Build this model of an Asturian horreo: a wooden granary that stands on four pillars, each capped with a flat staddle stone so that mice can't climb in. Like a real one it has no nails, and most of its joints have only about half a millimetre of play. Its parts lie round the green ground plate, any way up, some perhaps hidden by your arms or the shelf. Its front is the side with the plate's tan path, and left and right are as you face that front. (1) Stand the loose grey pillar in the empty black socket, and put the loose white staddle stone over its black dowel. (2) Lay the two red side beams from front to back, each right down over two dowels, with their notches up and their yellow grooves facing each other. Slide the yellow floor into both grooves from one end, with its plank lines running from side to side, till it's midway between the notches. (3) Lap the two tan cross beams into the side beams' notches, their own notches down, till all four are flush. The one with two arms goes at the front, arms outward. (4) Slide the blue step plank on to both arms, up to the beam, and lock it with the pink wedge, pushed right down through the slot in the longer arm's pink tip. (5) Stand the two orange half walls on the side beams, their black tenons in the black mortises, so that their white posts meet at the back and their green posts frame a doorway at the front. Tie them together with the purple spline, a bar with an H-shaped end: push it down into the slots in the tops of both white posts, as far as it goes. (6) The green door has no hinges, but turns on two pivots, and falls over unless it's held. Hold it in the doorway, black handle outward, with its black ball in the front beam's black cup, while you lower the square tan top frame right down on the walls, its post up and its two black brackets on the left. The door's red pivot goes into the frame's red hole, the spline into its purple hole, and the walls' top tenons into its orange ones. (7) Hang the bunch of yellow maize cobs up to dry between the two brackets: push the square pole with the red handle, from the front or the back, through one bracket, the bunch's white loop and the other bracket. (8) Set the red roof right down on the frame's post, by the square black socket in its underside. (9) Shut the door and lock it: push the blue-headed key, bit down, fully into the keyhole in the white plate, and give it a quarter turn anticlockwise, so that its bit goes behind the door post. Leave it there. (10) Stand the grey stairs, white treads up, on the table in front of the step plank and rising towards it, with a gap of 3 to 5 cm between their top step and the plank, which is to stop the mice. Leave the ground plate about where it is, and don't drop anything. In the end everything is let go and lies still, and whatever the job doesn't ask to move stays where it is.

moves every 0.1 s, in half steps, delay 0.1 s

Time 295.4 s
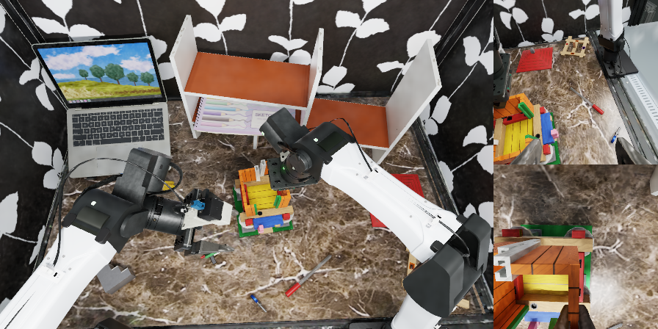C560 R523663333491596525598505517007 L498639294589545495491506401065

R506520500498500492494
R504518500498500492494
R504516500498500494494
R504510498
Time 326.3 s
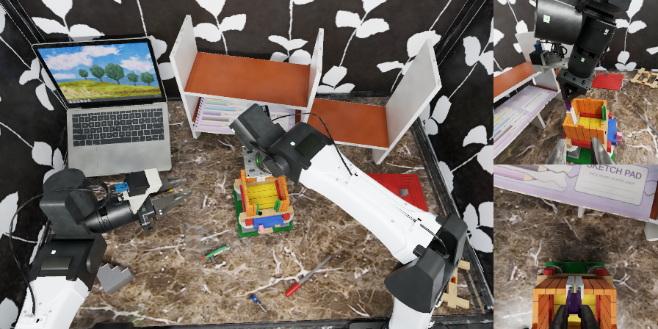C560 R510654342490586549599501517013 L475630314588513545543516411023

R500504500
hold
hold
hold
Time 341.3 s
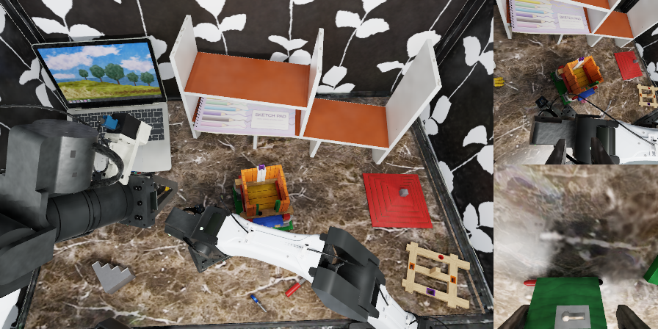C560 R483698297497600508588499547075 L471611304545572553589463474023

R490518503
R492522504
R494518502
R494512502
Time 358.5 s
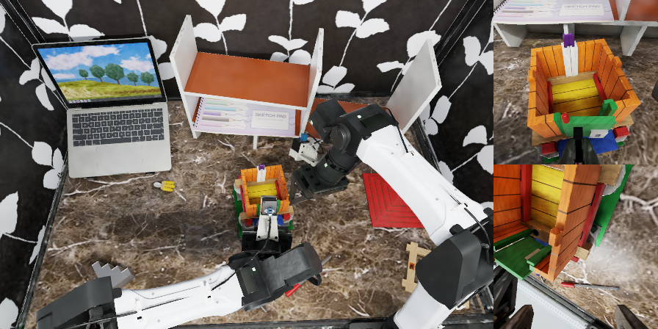C560 R535662321466592482585538537072 L512669314500550587600501499007

L503500510
L504500506
L504500504
L504500504
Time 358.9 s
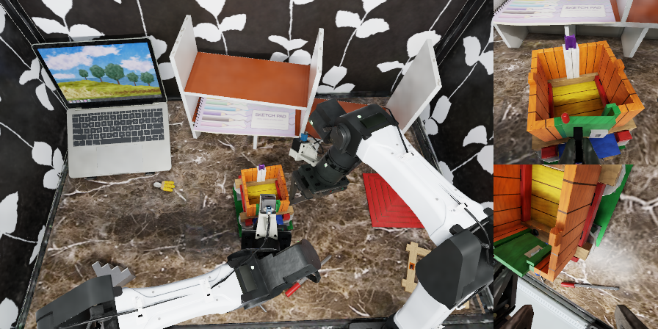C560 R535662321466592482585538537072 L512669315500550587600501499007

L504500504
L504500504
L504502502
L504502500
L504502498
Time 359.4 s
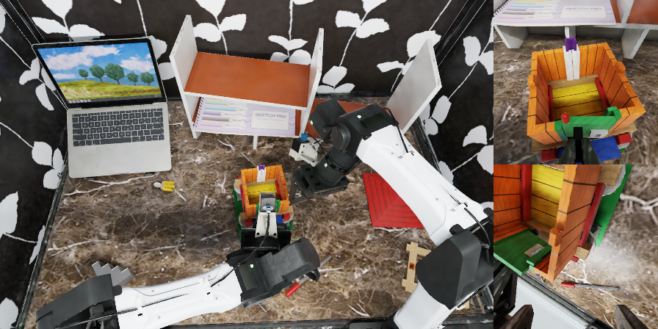C560 R535662321466592482585538537072 L512669316501550587600500499007

L504500498
hold
hold
L502500500
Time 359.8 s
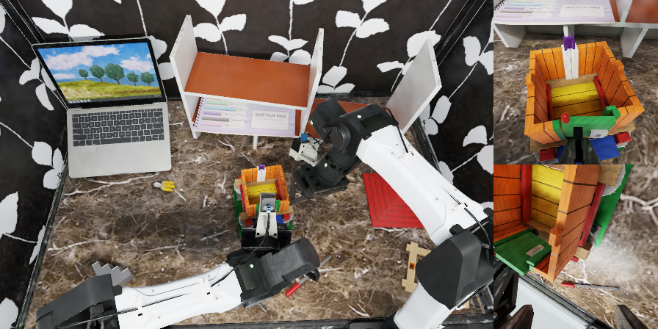C560 R535662321466592482585538537072 L512670315501550587600500499007

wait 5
L500500500
L500502500
hold
hold
hold
L498504498
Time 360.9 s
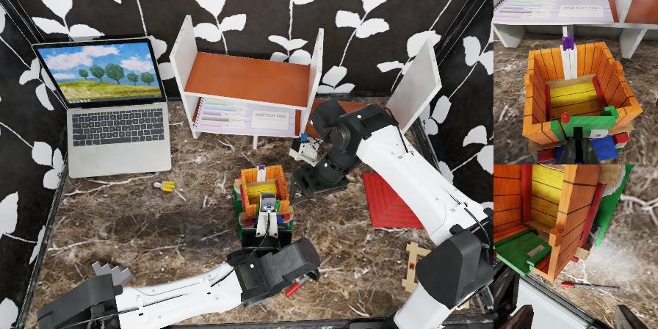C560 R535662321466592482585538537072 L512670316501550587600500499007

L498504498
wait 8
L498502500
hold
hold
hold
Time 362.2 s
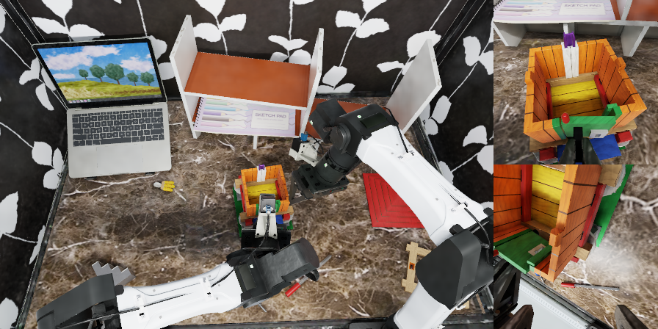C560 R535662321466592482585538537072 L512671315501550587600500499007

hold
hold
L500500500
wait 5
L502502500
L504502498
hold
hold
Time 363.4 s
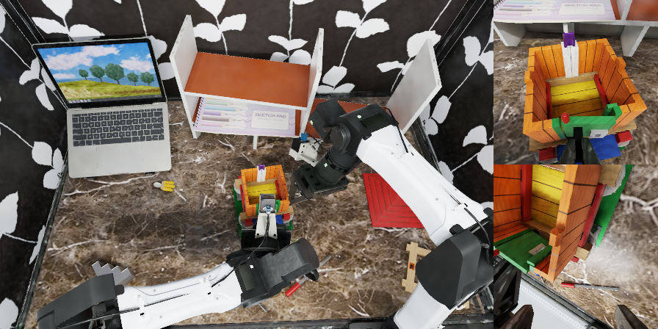C560 R535662321466592482585538537072 L512671315501550587600500499007

L500502502
L500504502
L500504500
L500504500
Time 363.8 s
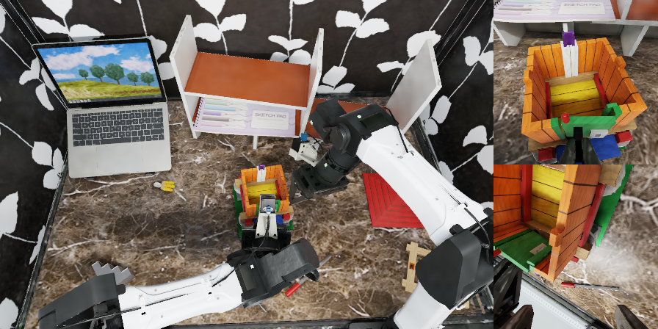C560 R535662321466592482585538537072 L512671315501550587600500499007

hold
hold
hold
R526500505505524488466
R549502511507546478466
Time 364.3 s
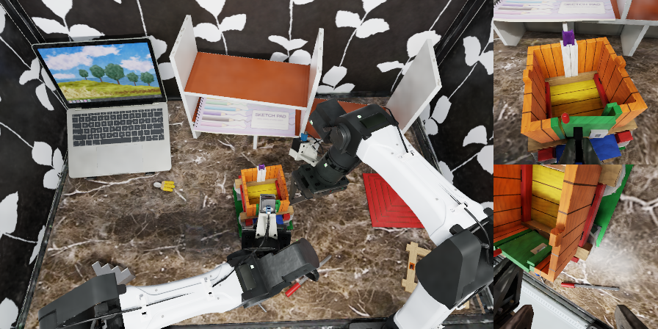C560 R535662321466592482585538536062 L512671315501550587600500499007

R590504507510574466477
R620498500512594461495
R636500495516604459500
R639506493516608459500
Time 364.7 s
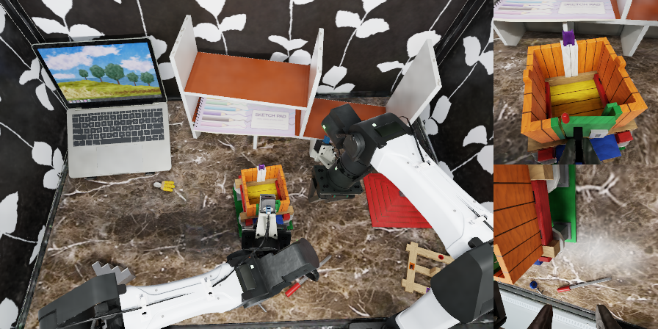C560 R548663321477597495597523501039 L512671315501550587600500499007

R637522489514608459500
R637530489512608459500
R637536485514608457500
R637536479516608457500
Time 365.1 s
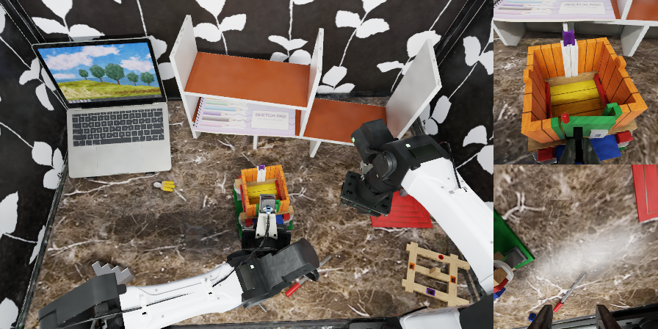C560 R567668317495600503588506452039 L512671316501550587600500499007

R636536471518608455500
R636536467518608455500
R634536461521606453500
R635538455521606449500
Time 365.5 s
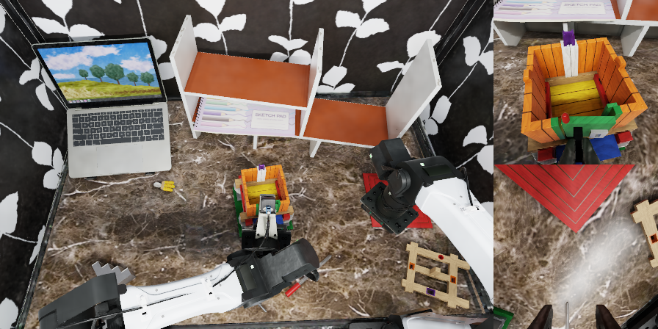C560 R585676312517599504552494415039 L512671315501550587600500499007

R631536445523604445500
R627532439523602443500
R620528430521594443500
R612524426521586443500
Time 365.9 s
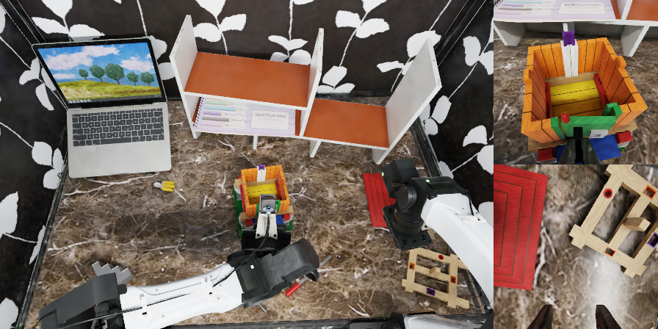C560 R602684303537593494503492400039 L512671315501550587600500499007

R592516431517570449500
R576510436512554455500
R557504449506538462500
R545502452500526470500
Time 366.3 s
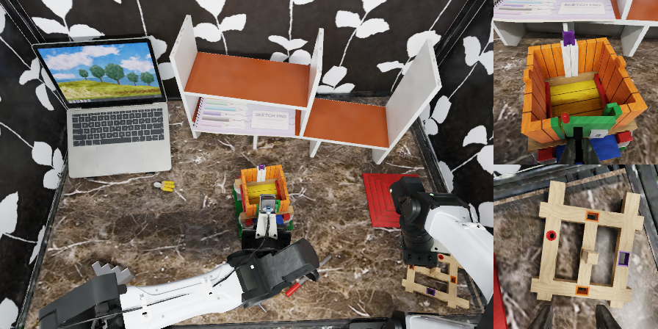C560 R612689294549586484472498404039 L512671315501550587600500499007

R534498464499514478500
R526494471497508482500
R521492479497504484500
R519490481497502484500
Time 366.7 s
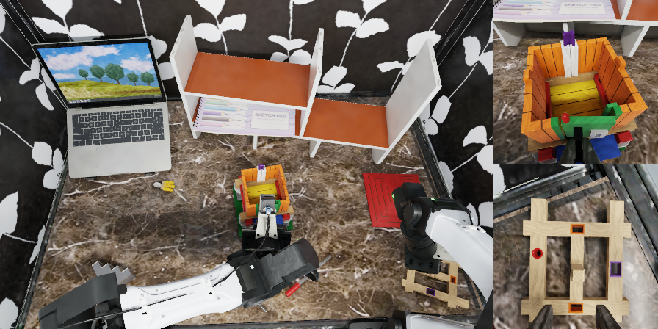C560 R613690292550584481466500406039 L512671315501550587600500499007

R519490481497500486500
R519492481497500486500
R517492485497500488500
R513492491499500490500
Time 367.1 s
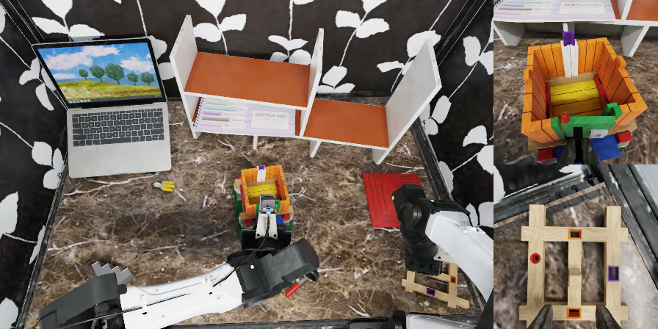C560 R615689290554582481466500406039 L512671315501550587600500499007

R508494494498500494500
R504496494
R500498494
R498500496
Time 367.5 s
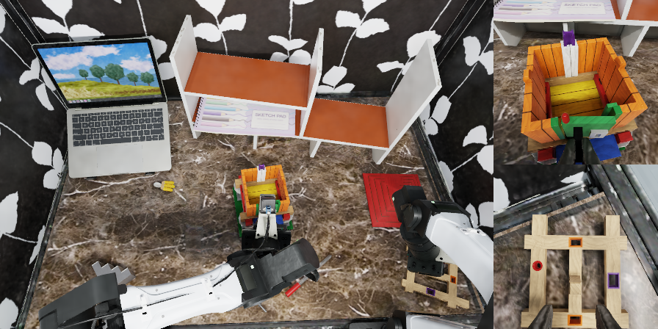C560 R616688290556580481466502406039 L512671315501550587600500499007

R498500496
R498502496
hold
hold
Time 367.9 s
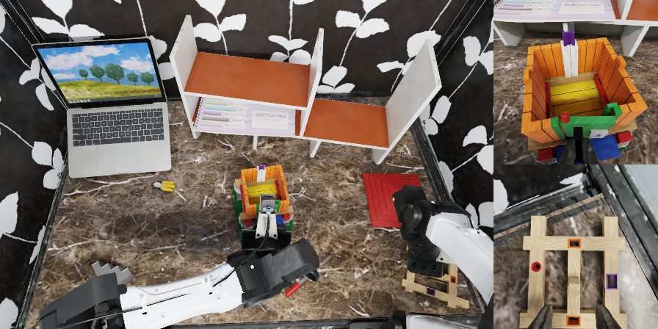C560 R616688289556580480466501406039 L512671315501550587600500499007

hold
hold
R506512498500500502489
R512520497500500502489
R516526499500498502493
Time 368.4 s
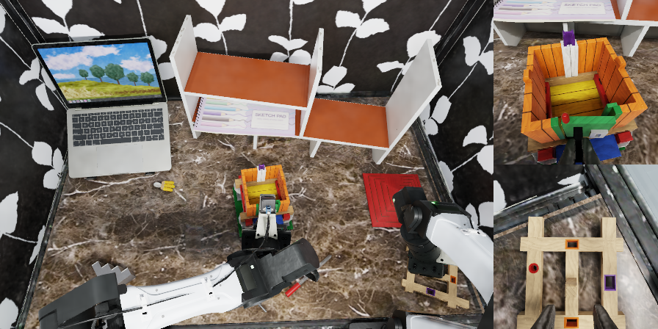C560 R617689288556580478464500407029 L512671315501550587600500499007

R516526507
R515522513504494500500
R511518513504494500500
R511516515504494500500
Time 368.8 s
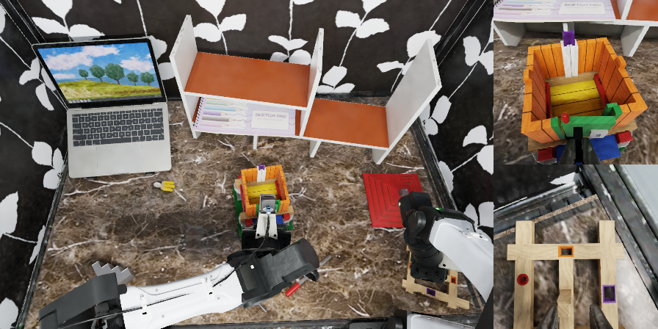C560 R619693286555581478463499407029 L512671315501550587600500499007

R513516513
R513518511
R511516511
R507512514
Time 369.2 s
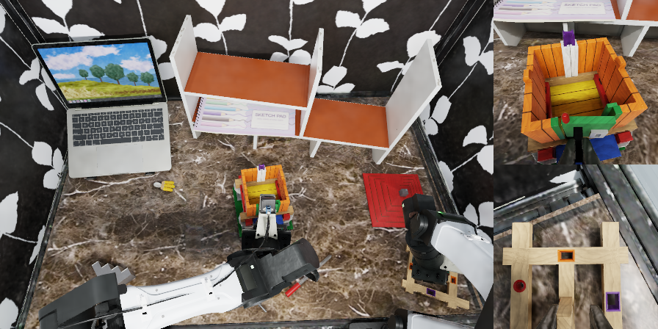C560 R620695286555581479464500407029 L512671315501550587600500499007

R505508514
R505506512
R503506510
R503504510
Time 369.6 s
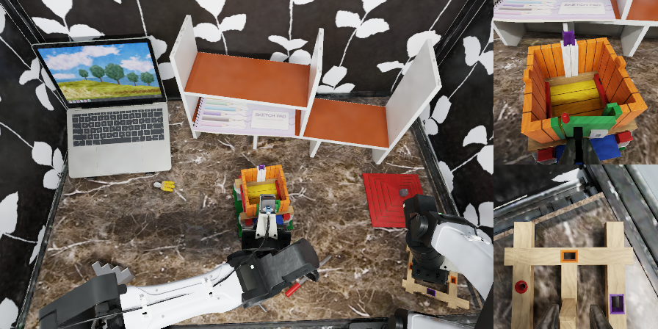C560 R621695287555581480465501407029 L512671315501550587600500499007

R504504508
R504502506
R502500504
hold
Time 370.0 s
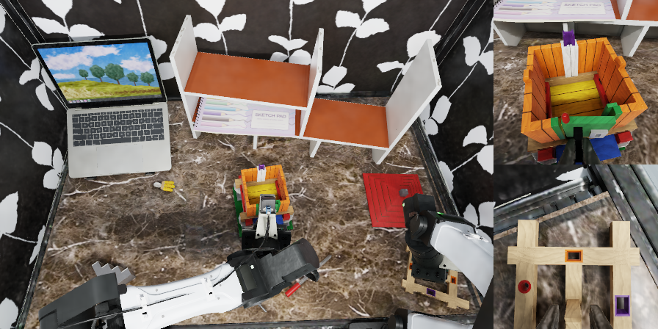C560 R621696288555581481466501406029 L512671315501550587600500499007

hold
hold
R500500500500502500472
R500500500500502500472
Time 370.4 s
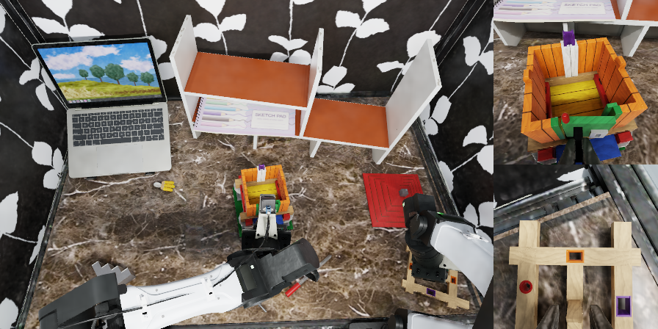C560 R621696288556581481466501406017 L512671315501550587600500499007

R500500500500502500484
R500498500500500500489
R500498500500500500489
R500498500500500500489
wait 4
R495470486490498503490
R489440473481494509490
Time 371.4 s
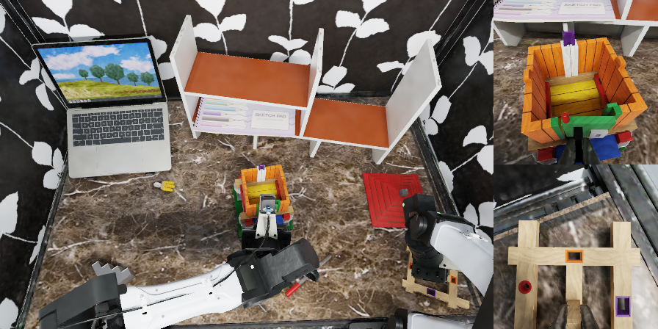C560 R621695287555581480466500406012 L512671315501550587600500499007

R475410519487472517490
R460394568499450526490
R438392605506426532490
R417396620506410534490
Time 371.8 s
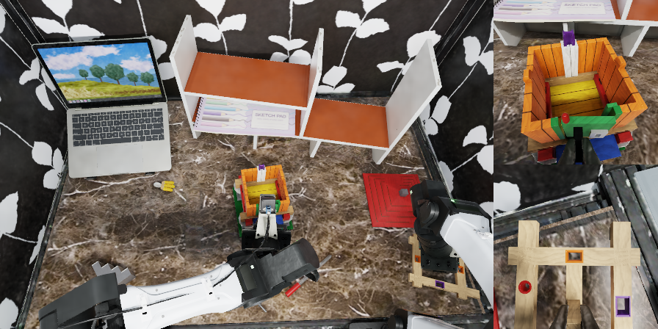C560 R618680296553584489483498402012 L512671315501550587600500499007

R402396611502398534490
R394392604502390532490
R389390590501384526490
R386388580501378520490
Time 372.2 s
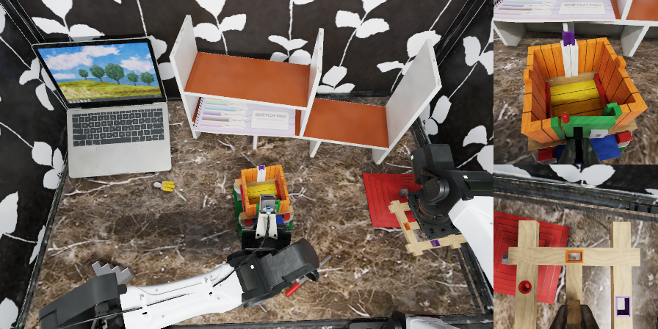C560 R605662314540590517533503406012 L512671315501550587600500499008

R388394570499374514490
R392400564500370508490
R401418559498370502490
R405428555500368496490
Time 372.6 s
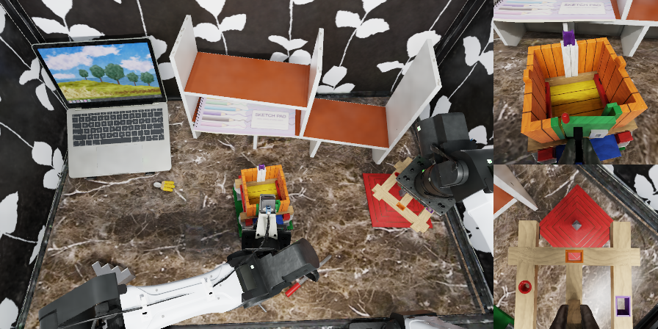C560 R591645324521592534580504440012 L512671315501550587600500499008

R415446555498368492490
R425456556499368490490
R421470558501370490490
R417480556502372494490
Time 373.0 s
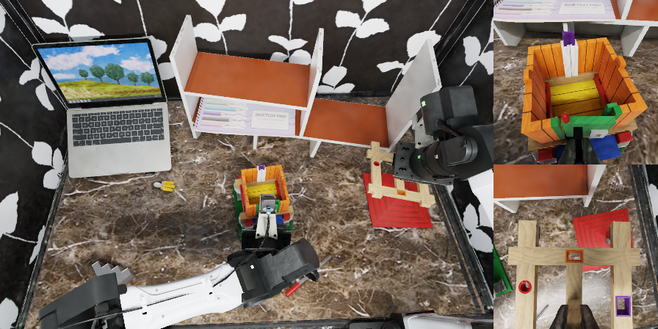C560 R582639331505593537600497495012 L512671315501550587600500499008

R399486551504374498490
R385488546506374502490
R360490538510374509490
R344494528509374513490
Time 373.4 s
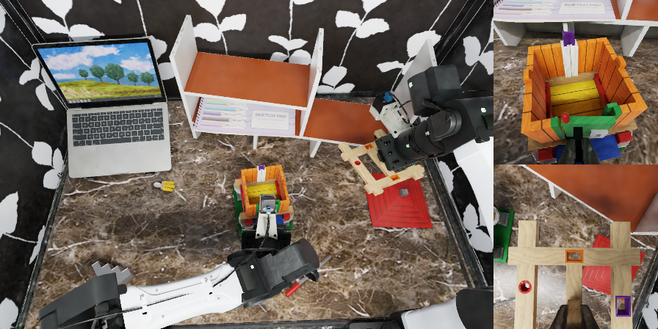C560 R571640338489594531587494549012 L512671315501550587600500499008

R327496513509374519490
R318500502509376523490
R309504482507380526490
R303506467504382530490
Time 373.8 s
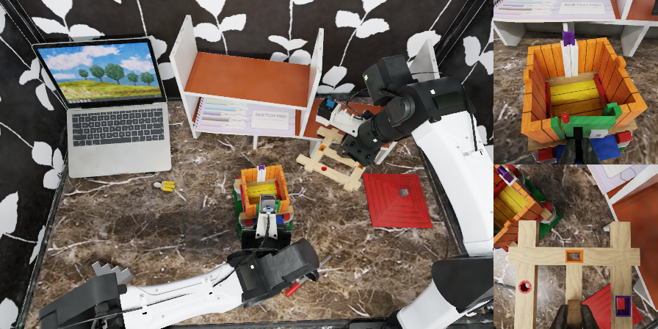C560 R548643340471594518545497589012 L512671315501550587600500499008

R306506453504392532490
R313506446502400534490
R343508449502422532490
R368510461504442530490
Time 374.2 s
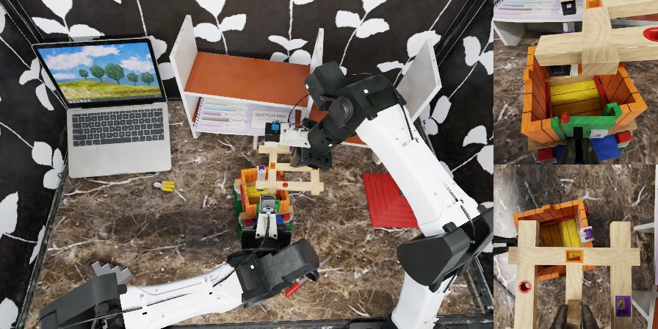C560 R522648334460591499497500600012 L512671315501550587600500499008

R417520472501466524490
R451528481497482518490
R469522486495490516490
R470498492499492518490
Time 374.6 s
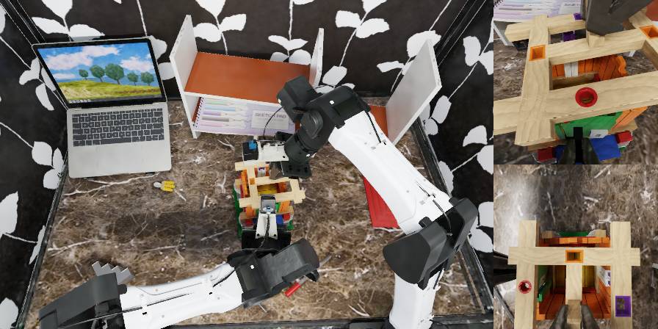C560 R515654331457590493486501599012 L512671315501550587600500499008

R478492491499494514490
R478486491499496512490
R481488489499496512490
R481488489499496512490
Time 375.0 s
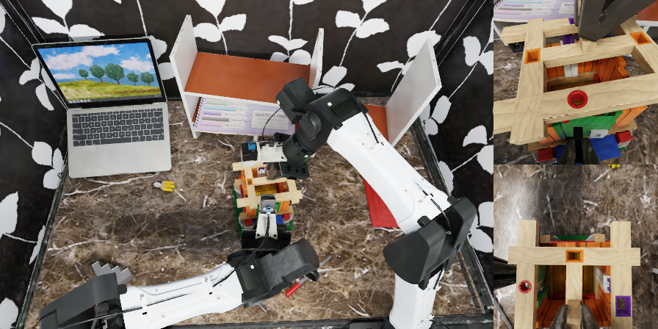C560 R515655331456590493486501599012 L512671315501550587600500499008

R481488489499496512490
R483488489497496510490
R486488491498496508490
R490488493500496506490
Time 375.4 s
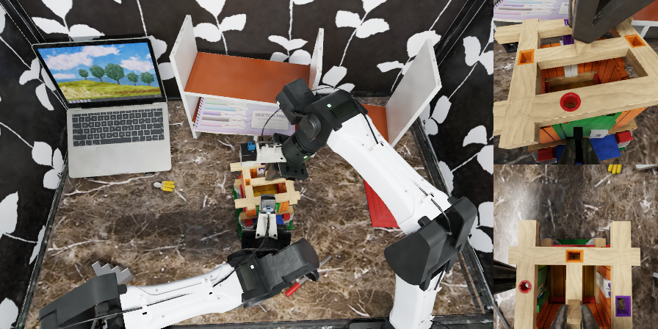C560 R513654330454588492484501599012 L512671315501550587600500499008

R496490498
R498492500
R500492502
R500492502
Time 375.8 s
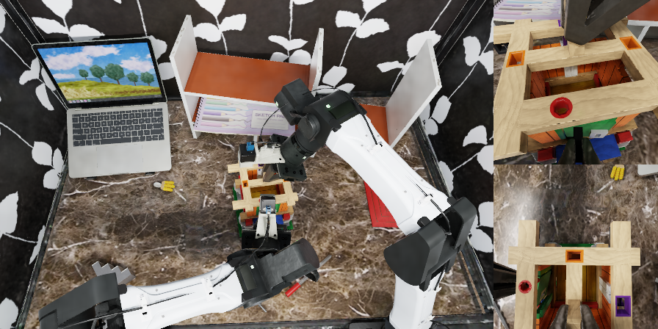C560 R512654330452587491483501599012 L512671315501550587600500499008

R500492502
R500492502
R500494502
R502496502
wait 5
R502504502
R504508502
R504508502
R504508500
R504510500
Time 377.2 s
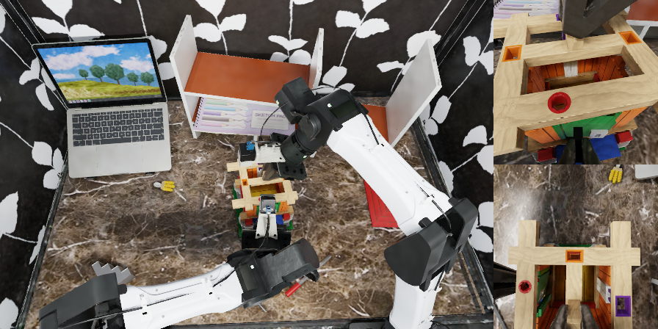C560 R512653330452587492483500599012 L512671315501550587600500499008

R504510500
R504510500
R504510500
R504510500
R504508502
R502504502
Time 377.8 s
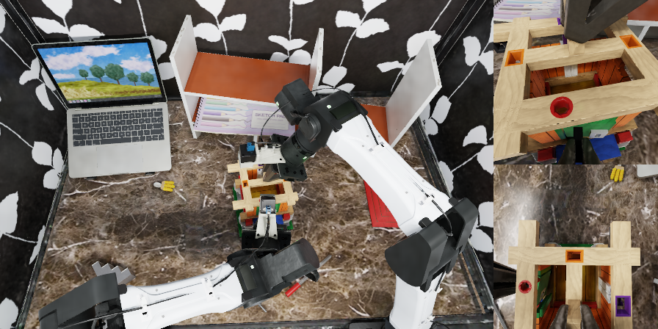C560 R513654329452587491483501599012 L512671315501550587600500499008

hold
hold
hold
hold
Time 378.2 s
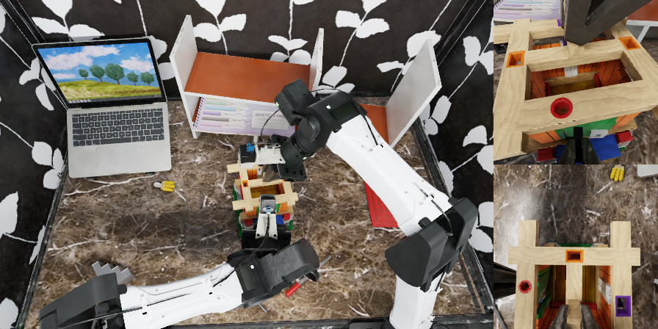C560 R512654330452587491483500598012 L512671315501550587600500499008

hold
R500500502
hold
hold
hold
hold
R500502502
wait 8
R500504502
R500504500
R500504500
R500506500
R500506500
R502506500
R502506500
R502508500
R500506500
R500506500
R500506500
R500506500
R500506500
R500506500
R500506500
R500504500
hold
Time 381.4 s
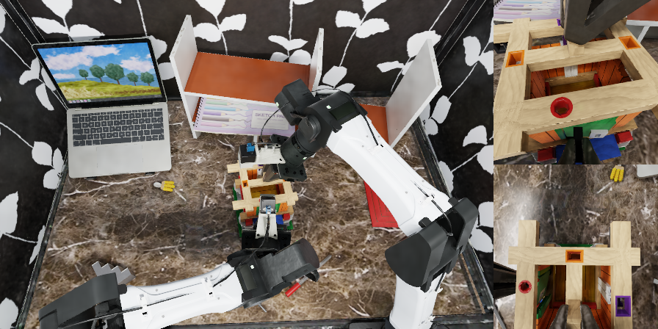C560 R512654329452587491483501598012 L512671315501550587600500499008

hold
R500502502
hold
hold
hold
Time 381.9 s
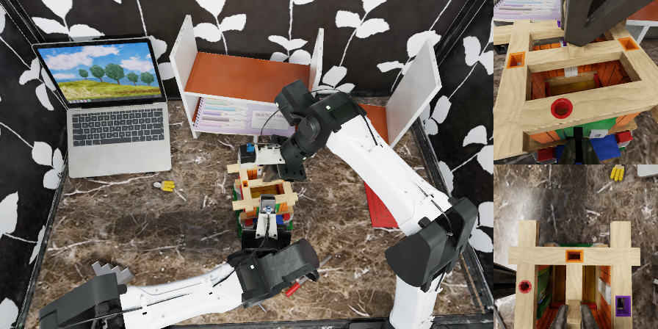C560 R512655330452587491483501598012 L512671315501550587600500499008

hold
hold
R500502502
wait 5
R500500500502502502490
R500502500
R502502500
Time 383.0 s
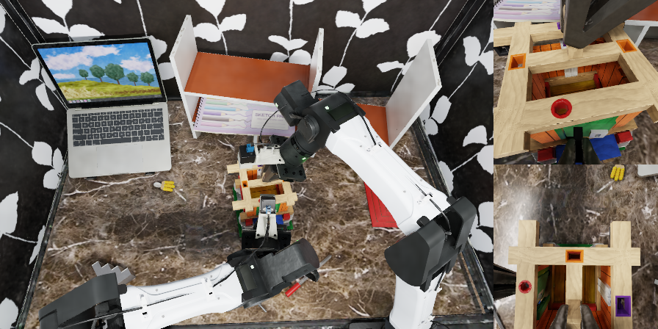C560 R512657330452587491483501598012 L512671315501550587600500499008

R500494500
R500492498
R500494498
R500490498
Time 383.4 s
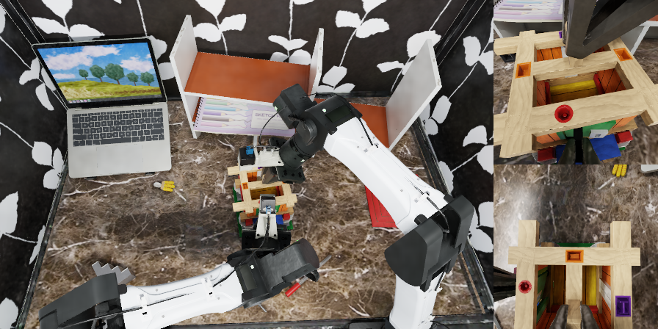C560 R512659330453588490482501598012 L512671315501550587600500499007

R500484498
R500484498
R500484498
R500484498
R500484498
R500484498
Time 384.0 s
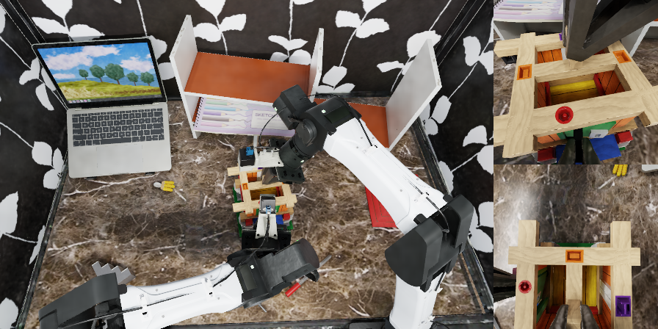C560 R512659330452587491482501598012 L512671315501550587600500499008

R500486498
R500486498
R500488498
R500494498
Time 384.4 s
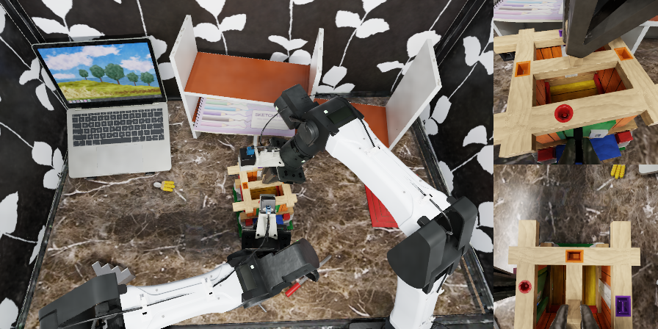C560 R512657330452587492483499599012 L512671315501550587600500499008

hold
hold
hold
L500500500500500500514
L500500500500500500505
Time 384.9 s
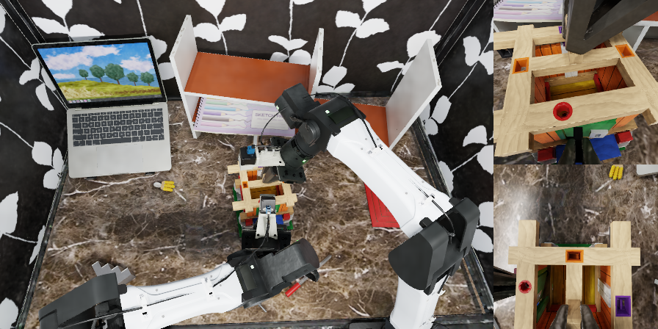C560 R512657330451587492483499599012 L512671315501550587600500499008

hold
L504482504506498496500
L508472508508498492500
L506472508508498492500
